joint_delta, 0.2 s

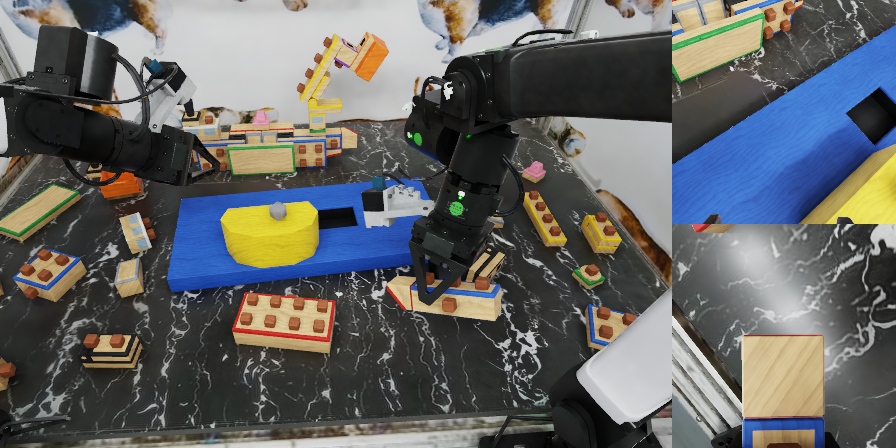R joints 23 83 62 -77 -20 -28, 166 -169 106, -28 23 -93, 73 -57 -36, 32. L joints -18 80 54 -15 19 3, 361 130 164, 58 -53 -62, -55 -82 18, 50. Camera -158 -35 505, 74 -4 -67, -6 -100 0

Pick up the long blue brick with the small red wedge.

R533479477528548627468 L537516552392462520501
